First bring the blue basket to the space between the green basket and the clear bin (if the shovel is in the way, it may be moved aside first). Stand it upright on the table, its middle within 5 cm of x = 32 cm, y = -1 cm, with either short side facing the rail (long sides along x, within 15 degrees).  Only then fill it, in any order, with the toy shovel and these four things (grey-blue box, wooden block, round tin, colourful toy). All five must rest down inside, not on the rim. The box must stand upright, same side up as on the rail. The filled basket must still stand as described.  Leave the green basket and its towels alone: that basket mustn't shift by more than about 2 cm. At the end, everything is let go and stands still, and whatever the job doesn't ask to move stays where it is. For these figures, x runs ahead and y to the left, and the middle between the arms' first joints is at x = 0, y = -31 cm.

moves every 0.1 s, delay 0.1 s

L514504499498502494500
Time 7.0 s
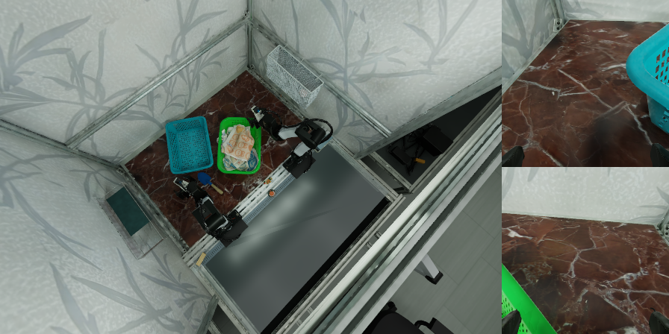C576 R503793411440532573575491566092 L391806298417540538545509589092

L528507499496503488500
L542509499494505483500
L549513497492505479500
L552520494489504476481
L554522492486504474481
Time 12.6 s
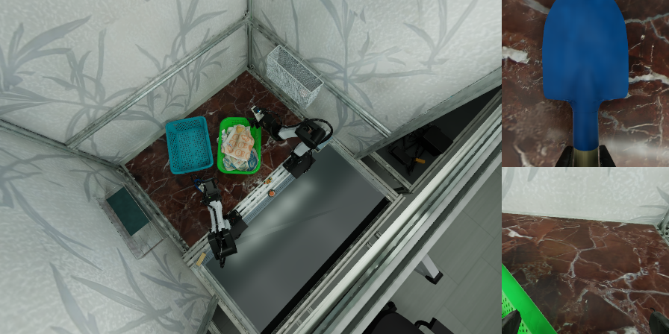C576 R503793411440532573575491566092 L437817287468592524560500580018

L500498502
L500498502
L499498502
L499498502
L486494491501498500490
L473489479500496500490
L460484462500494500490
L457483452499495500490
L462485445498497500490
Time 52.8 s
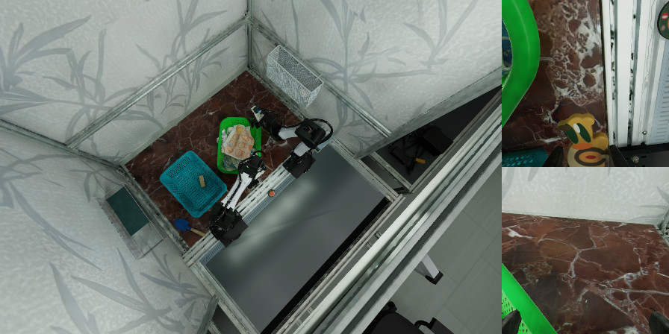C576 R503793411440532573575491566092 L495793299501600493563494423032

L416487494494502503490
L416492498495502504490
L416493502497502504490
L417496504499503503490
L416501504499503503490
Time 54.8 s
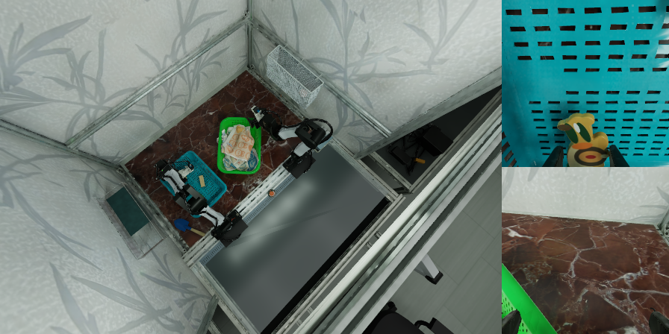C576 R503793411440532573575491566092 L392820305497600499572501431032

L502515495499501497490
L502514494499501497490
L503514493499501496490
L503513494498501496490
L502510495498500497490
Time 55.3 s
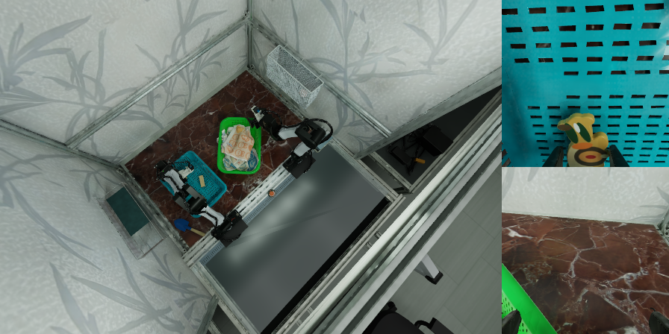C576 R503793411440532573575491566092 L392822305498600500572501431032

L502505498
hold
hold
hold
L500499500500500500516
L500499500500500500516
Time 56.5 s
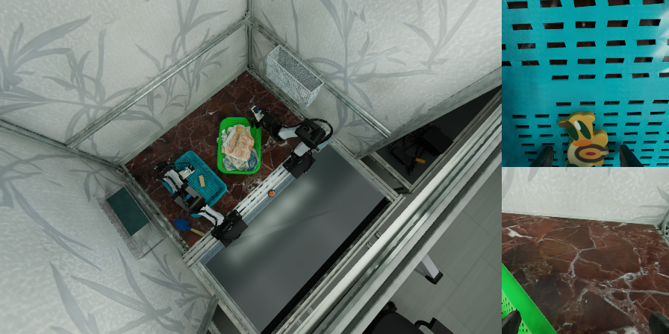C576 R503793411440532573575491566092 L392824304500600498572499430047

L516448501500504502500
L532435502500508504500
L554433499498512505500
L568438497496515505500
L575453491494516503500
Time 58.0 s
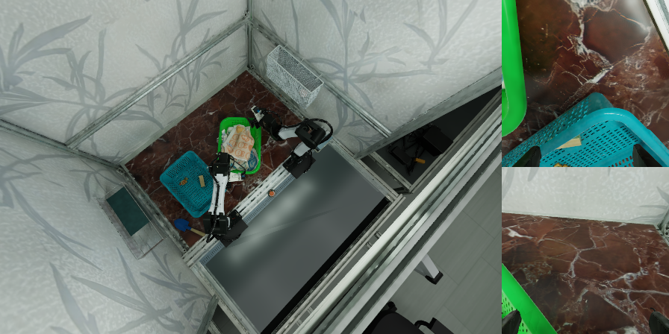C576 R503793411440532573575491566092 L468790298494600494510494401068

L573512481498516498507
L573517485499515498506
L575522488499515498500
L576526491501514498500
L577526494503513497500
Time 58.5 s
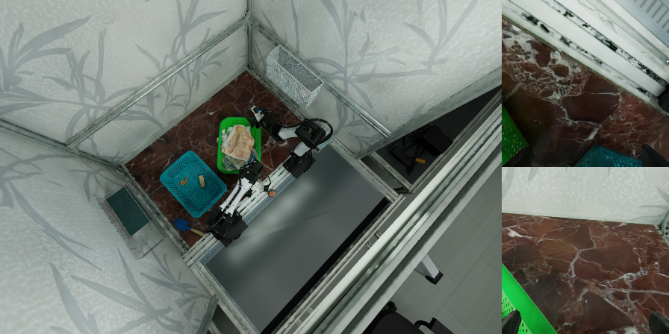C576 R503793411440532573575491566092 L498796290493599491479489403078

L578524498507512494500
L581523500509511493500
L573520501509509492500
L566518502508507493500
L543509505507503494500
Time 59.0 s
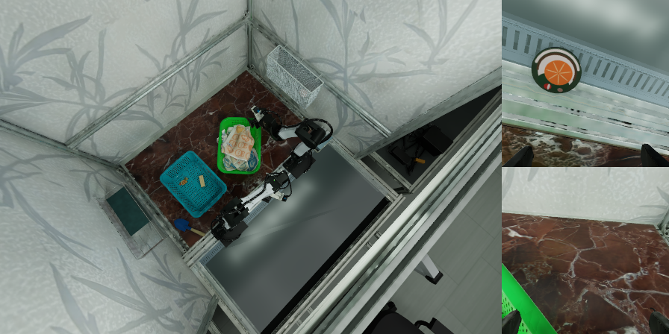C576 R503793411440532573575491566092 L526808285494600495458492410078

L525502507506500495500
L512497507505498496500
L508496507504498497500
L507496506503498498500
L506496505503498499500
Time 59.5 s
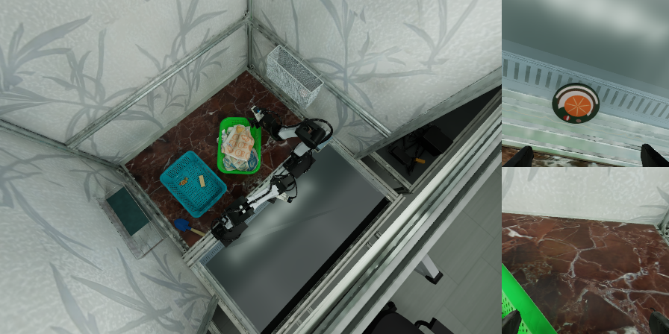C576 R503793411440532573575491566092 L533810285497600497456496410078

L505496505503499499500
L504497504
L502499502
hold
hold
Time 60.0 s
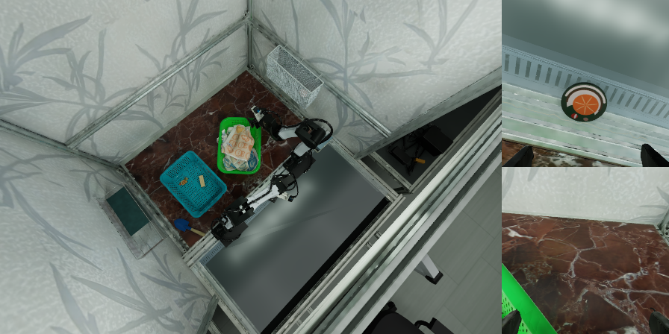C576 R503793411440532573575491566092 L534809286498600500457499410078

hold
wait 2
L504515504501499498500
L507529508502499496500
L503539506501499498500
L496542502499499501500
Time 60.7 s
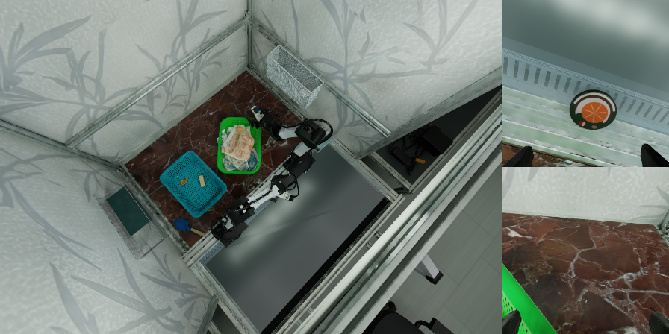C576 R503793411440532573575491566092 L536811288501600502457502410078

L495534500
L495525500499499501500
L495518499
L494516499
L492514498
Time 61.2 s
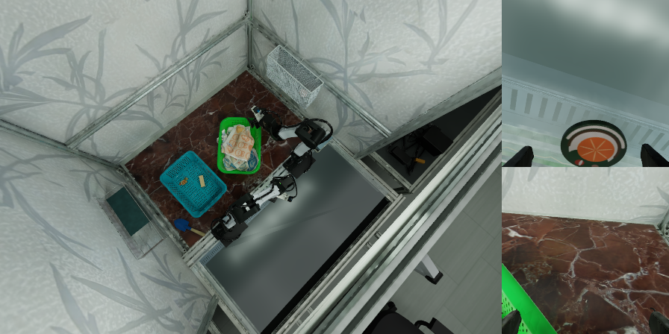C576 R503793411440532573575491566092 L536822287500600501457501410078

L492513498
L492510498
L492508498
L491508497498499503500
L491508497498499503500
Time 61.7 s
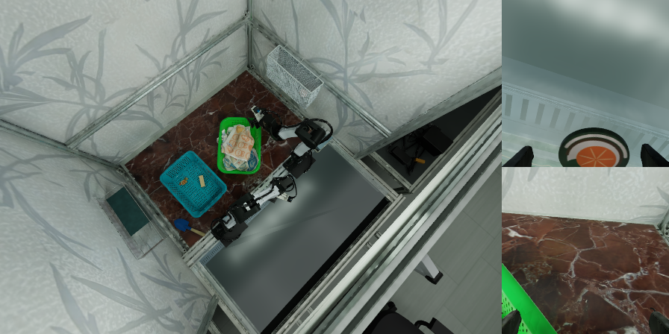C576 R503793411440532573575491566092 L536824287501600502457502410078

L491508497498499503500
L492508498498499503500
L492508497498499502460
L492507497498499502460
L494505500499500502460
L494505499499500502460
L494505499499500502460
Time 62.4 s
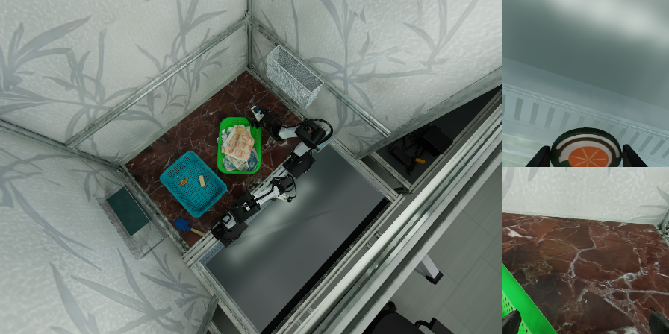C576 R503793411440532573575491566092 L536824287500600501457500410051

L494505500499500502460
L495492500
L495479500
L496467500
L499455502
L502460503
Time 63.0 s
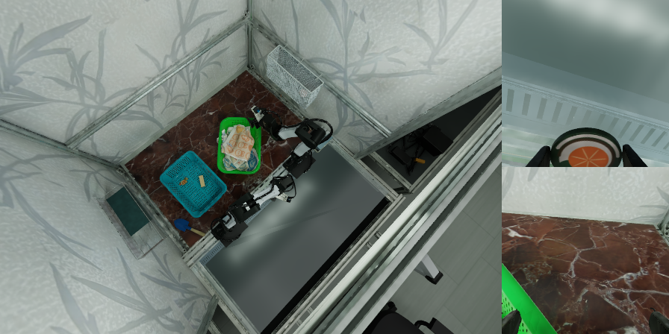C576 R503793411440532573575491566092 L534822286496600498458497410051

L501468502502500498490
L500477500
L501481501502500497490
L503481502502500496490
L504481502502500496490
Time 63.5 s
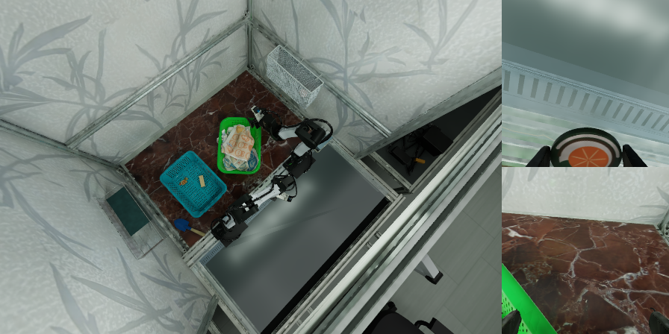C576 R503793411440532573575491566092 L534817286495600498458496409051

L504483502502500496490
L504488502502500497490
L502495501
hold
hold
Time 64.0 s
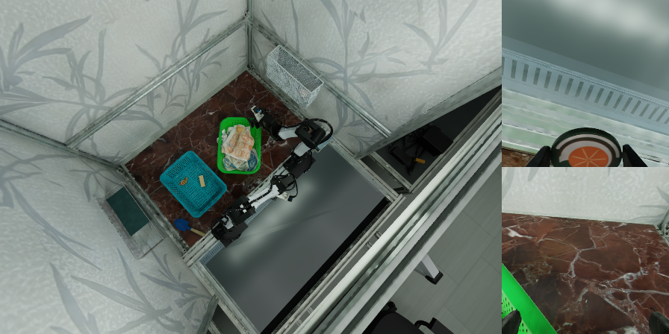C576 R503793411440532573575491566092 L534813287498600500458500409051

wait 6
L485494504499496501490
L469487508498493501490
L447477512496488502490
L431471511495485502490
L423471505494485503490
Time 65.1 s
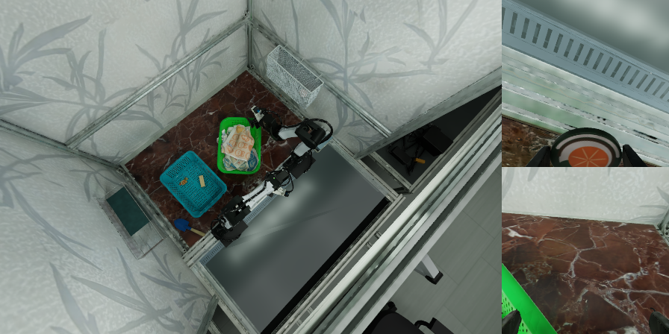C576 R503793411440532573575491566092 L525807293499600501468501405051

L421473500493485504490
L422476496493485503490
L423477495493485503490
L423479492494484502490
L424481491495484502490
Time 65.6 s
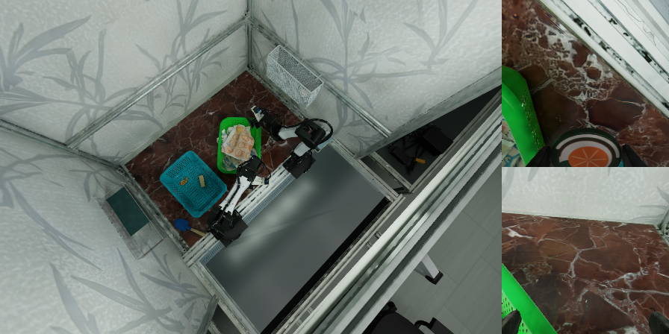C576 R503793411440532573575491566092 L494794299499600500497500400051

L424485489496484502490
L424489489496484502490
L424496490496483502490
L424501491496483502490
L425507492497484502490
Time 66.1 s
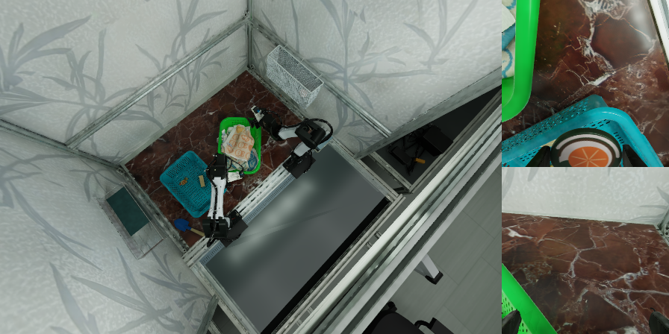C576 R503793411440532573575491566092 L461787298498600499531500405051

L425513494498485502490
L425522497498486502490
L424528501500486502490
L422534507504487503490
L419538511507488505490
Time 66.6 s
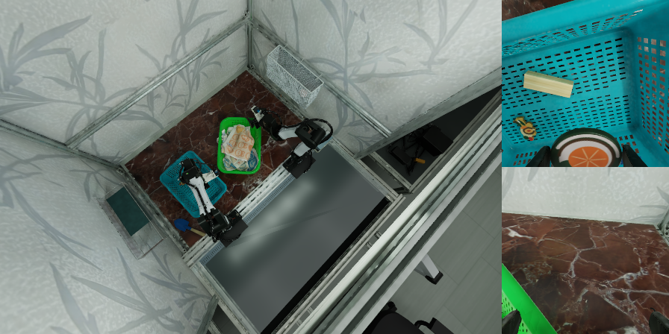C576 R503793411440532573575491566092 L429793295498600497558499419051

L427546509506489504490
L435552506505490502490
L456554504503494500490
L473553502503498499490
L495549500501501497490
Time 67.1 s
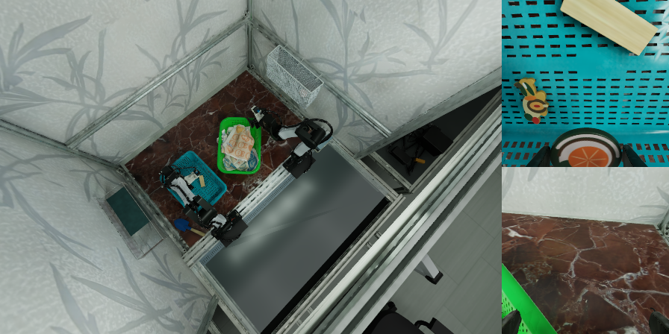C576 R503793411440532573575491566092 L403810294495600500573503431051

L508547495498502494490
L509534496498502495490
L507522497499502496490
L505513499500502497490
L506511498500502497490
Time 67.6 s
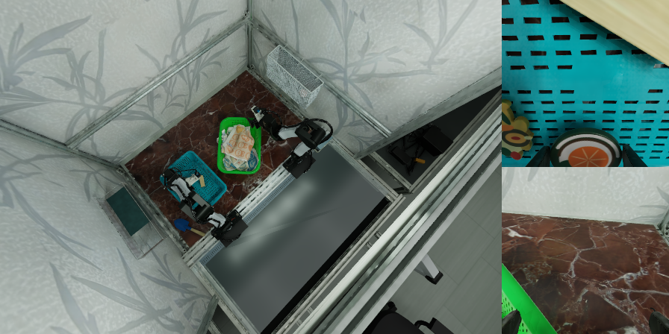C576 R503793411440532573575491566092 L403821293497600499573501431051

L507511497499501496490
L507511496499501496490
L507510496498501496490
L505508496498501497490
L503504498
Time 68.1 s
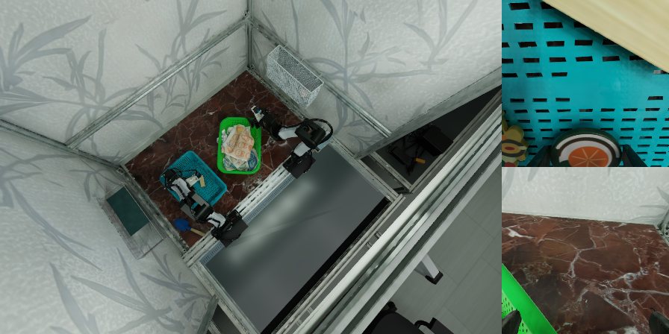C576 R503793411440532573575491566092 L404823293499600499572500431051

L501501499
hold
hold
L501500499500500500517
L501500499500500500517
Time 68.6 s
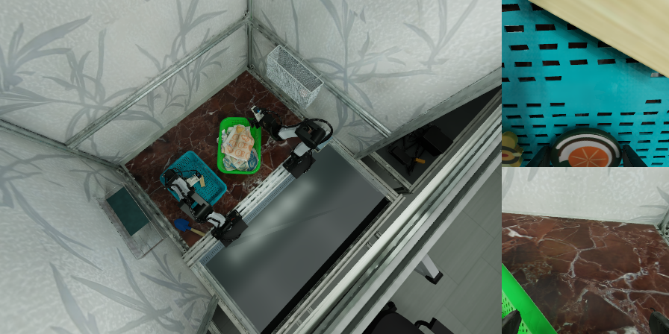C576 R503793411440532573575491566092 L404824293500600498572499430051

L500500499500500500516
hold
hold
hold
L500483501
L499466501
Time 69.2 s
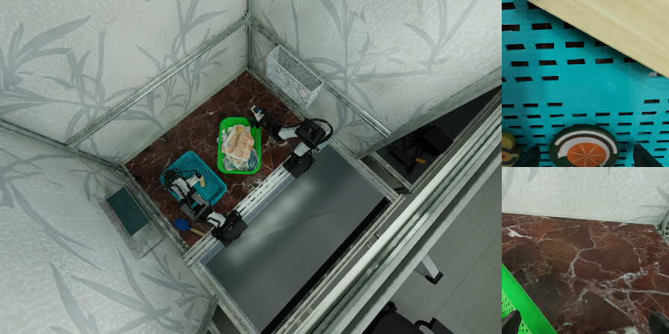C576 R503793411440532573575491566092 L404824293500600498572498430067

L505444495506493504500
L511427489512486508500
L519424472516476510500
L523433459516470510500
L520453451515465507500
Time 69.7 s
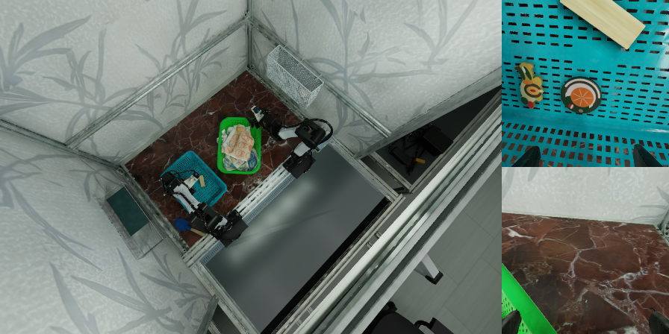C576 R503793411440532573575491566092 L407802288491599510579513441067

L514465450515464506500
L507473453516463506500
L503476456516464507500
L500479459517465509493
L497482461516466510493
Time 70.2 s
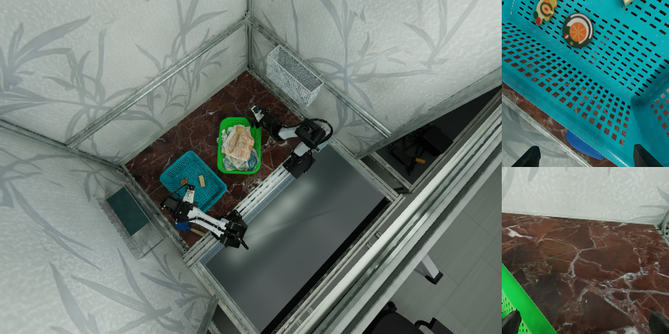C576 R503793411440532573575491566092 L412789265473594519595529487066

L497486462516466511492
L495487463515466513500
L494491463514466514494
L492493462513466515500
L491500461513465512495
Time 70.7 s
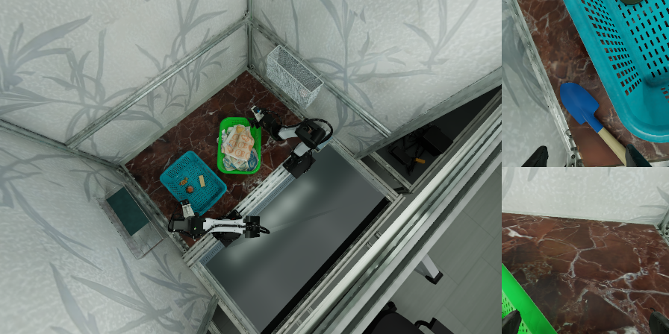C576 R503793411440532573575491566092 L414787246454587515585538537055

L490505461512465510500
L490516466514467504500
L491523469515469500500
L492530479518473494500
L493535487520476490500
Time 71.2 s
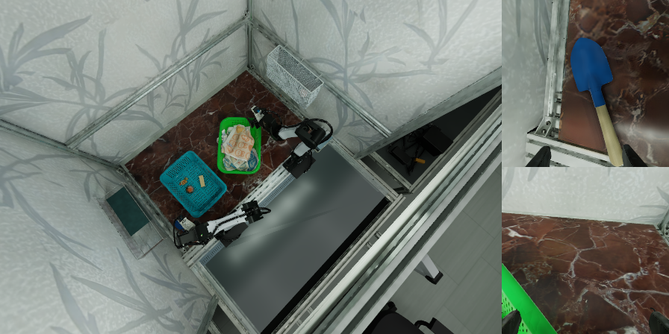C576 R503793411440532573575491566092 L416796231451587506558528577051

L494532497519481489500
L494527502517484491500
L491513502511489497500
L490502500505493502500
L489496498502496505500
